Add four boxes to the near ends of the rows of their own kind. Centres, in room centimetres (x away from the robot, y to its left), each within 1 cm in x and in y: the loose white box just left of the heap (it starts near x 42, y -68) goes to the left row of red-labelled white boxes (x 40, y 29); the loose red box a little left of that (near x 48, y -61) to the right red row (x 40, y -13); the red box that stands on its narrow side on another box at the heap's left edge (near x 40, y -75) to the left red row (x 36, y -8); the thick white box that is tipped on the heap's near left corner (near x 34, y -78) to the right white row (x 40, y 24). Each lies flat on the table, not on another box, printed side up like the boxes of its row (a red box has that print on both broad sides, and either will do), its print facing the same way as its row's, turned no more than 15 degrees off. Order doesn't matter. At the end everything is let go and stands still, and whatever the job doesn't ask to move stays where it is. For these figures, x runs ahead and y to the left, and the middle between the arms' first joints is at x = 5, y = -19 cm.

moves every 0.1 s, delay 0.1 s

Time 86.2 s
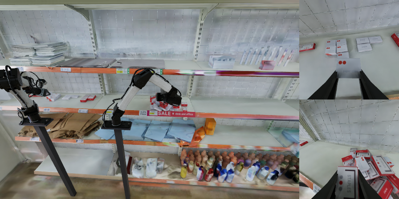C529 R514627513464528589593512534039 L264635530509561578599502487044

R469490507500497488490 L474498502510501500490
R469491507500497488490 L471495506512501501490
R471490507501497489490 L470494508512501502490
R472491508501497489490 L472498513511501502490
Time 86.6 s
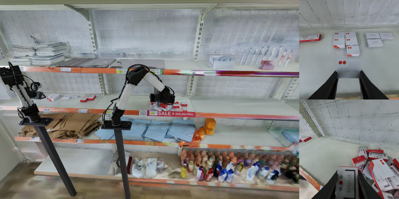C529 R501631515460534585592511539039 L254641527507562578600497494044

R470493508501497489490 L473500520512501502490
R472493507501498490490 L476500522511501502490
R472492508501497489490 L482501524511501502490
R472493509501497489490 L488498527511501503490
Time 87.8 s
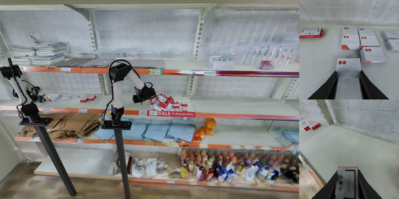C529 R462641519449553568584512553039 L246653537506560580600495496044

R473491514501498490490 L498487509506500502490
R474491514502498491490 L499488509506500502490
R472490515502498491490 L499487509506500501490
R472490516503498491490 L499488509506501501490
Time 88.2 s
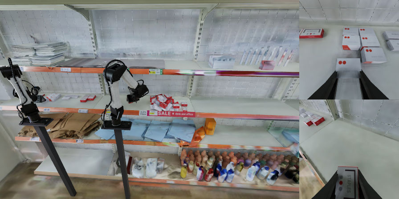C529 R450644521448561560581513557039 L245653537505560580600496497044

R473489516504498491490 L500488509506501501490
R473490516504499491490 L500488509506501501490
R472491517504500491490 L500488509506501501490
R474490518505500492490 L500488509506501501490
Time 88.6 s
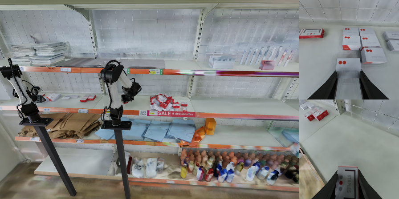C529 R437647522448568551577513562039 L245653537505560580600496497044

R474492518506500493490 L500488509506501501490
R476494519507501494490 L500489508505501501490
R476495519507501494490 L501491506504501501490
R487492518508502496490 L502493504503501500490
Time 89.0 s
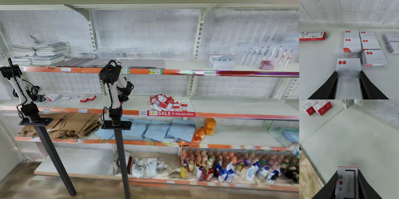C529 R426650522449573545575511565039 L245652538504558582600497497044

R494496519509503497490 L502494503503501500490
R497499518509503498490 L502494503
R495501516509501498490 L502495502
R494498516510500499490 L502495502
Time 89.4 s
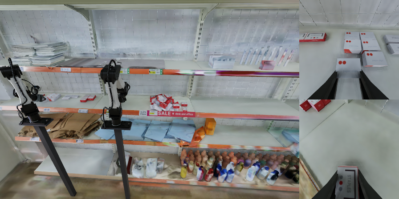C529 R423655522452576544576511564039 L245651539504557582600497497044

R496494518511500499490 L503496502
R498492518512500499490 L503496502
R500492518512500500490 L503496502
R500494514511500500490 L503496501
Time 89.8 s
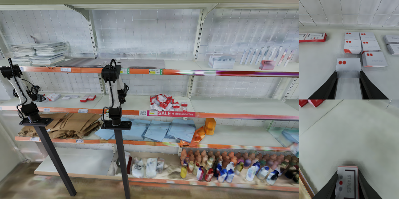C529 R421657524452575545576509564039 L245651539504557582600497497044

R501497512509500500490 L503496501
R501498509507501500490 L503496501
R501498507506501500490 L503496501
R502498504504501499490 L503496501
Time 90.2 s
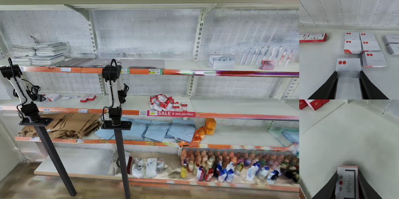C529 R421657526452573549576507565039 L245651539504557582600497497044

R502498502504501499490 L503496501
R502498502503501499490 L503496501
R502497502503501499490 L502497501
R502497502 L502497501
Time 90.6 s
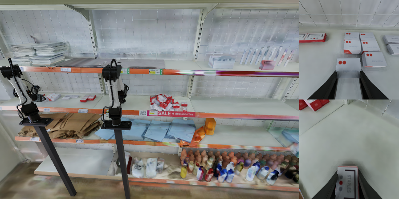C529 R421657526452572549576506565039 L245651539504556582600497497044

R502497502 L502497501
R502497502 L502497501
R502497502 L502497500
R502497502 L502497500
R502498501 L501498500
R502497501 L501498500
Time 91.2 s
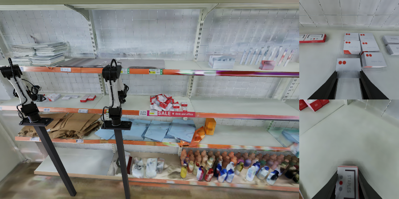C529 R421657527452572550576506565039 L245651539504556583600497497044

R502497501 L501498500
R502498501 L501498500
R502497501 L501498500
R502497501 L501498500
R502498501 L501498500
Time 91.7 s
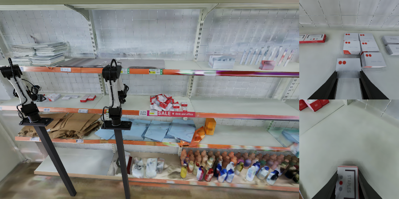C529 R421657527452572550576506565039 L245650539505556583600497496044

R502498501
R502497501
R502498501
R502497501502500499527 L504503507500502501490
R502497501502500499527 L507509514500503501490
R502497501502500499524 L507512515
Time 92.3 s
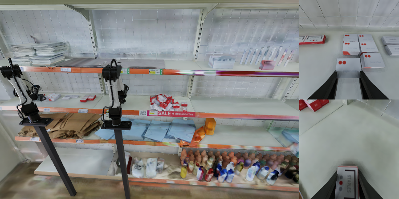C529 R421657527452572550576506565064 L247650541507554584600498494044

R502498501 L501515513
R505490498 L495512508
R508483494 L493509507499497501490
R511470490 L493508505499497501490
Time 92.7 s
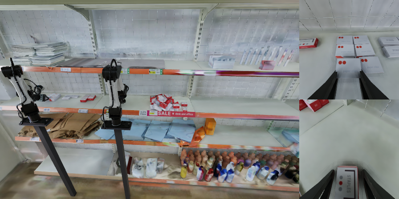C529 R421657526452573549576507564064 L249651544509554584600497491044

R513457489503499499500 L493509503498497501490
R510462494504498499500 L492510502497497501490
R515463495504502499500 L492510501497497501490
R522463496503506499500 L493510501497497501490
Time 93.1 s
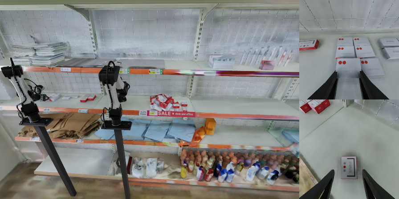C529 R425650521455575549578507562064 L249651545509553584600497491044

R524462498504508499500 L493510501497497501490
R531464501505512497481 L493510501497497501490
R536471501503516497481 L493511500496497501490
R542476501503521496489 L493511500496497501490
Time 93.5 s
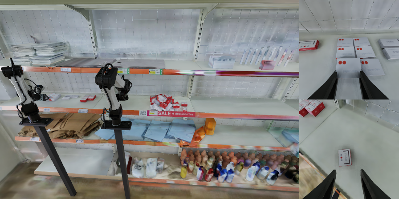C529 R434644518463576553586507551046 L249651545509552585600498491044

R544478503503524496500 L493511500496497501490
R544480504505525496500 L493511500496497501490
R545483504505526497500 L493511500496497501490
R546486503505526497500 L493511500496497501490
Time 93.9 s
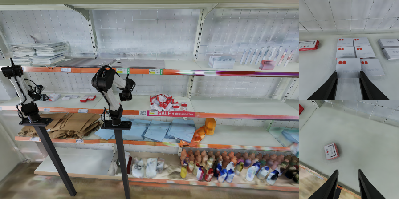C529 R447642518480578559596504527046 L249651545509553584600498491044

R546489502506526497500 L494510499497497500490
R547489503508526496500 L496507499498498500490
R548487506510526494500 L497503499
R550484509513526493500 L497501500
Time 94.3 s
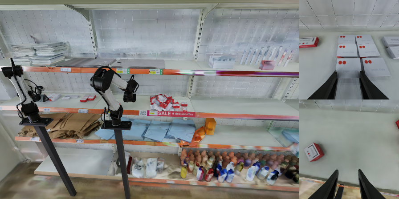C529 R459645515497581559600504500046 L248654545508555583600497493044

R552482510514527493500 L497501500
R553482510515527492500 L497501500
R554482510515527492500 L498501500
R555484510515526492500 L498501500
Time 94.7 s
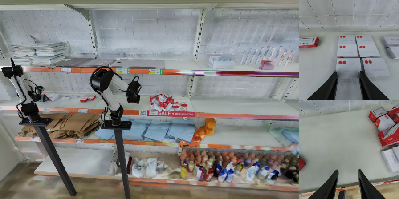C529 R472646514516578561597501474046 L248654545508555583600497493044

R556484510515527491500 L498501500
R557482511516526490500 L498501500
R554480512517524489500 L498501500
R547478513516519490500 L498501500
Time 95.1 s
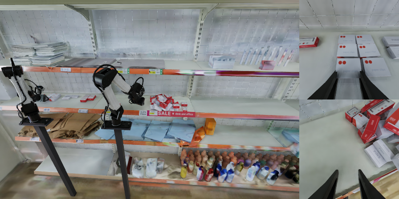C529 R484649514533574559587500451046 L248654545507555583600497493044

R541477515515515490500 L498501500
R537477517514512490500
R535477518513510490500
R533475518513509490500
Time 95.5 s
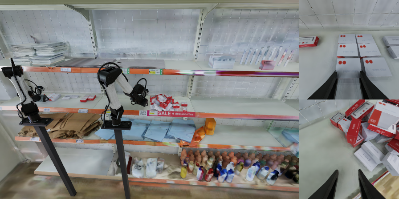C529 R491651515541572557581501441046 L248654545507555583600497493044

R530472518513507490500
R528470520512505490500
R526470521511504491500
R526471523511503491500
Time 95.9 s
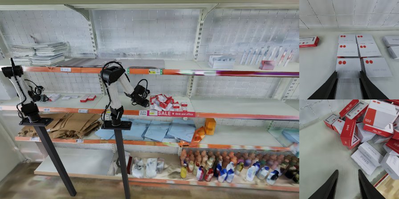C529 R494652516544570556578501437046 L248654545507555583600497493044

R525471524511502491500
R523472523510501491500
R521470520510501491500
R520469519510501491500
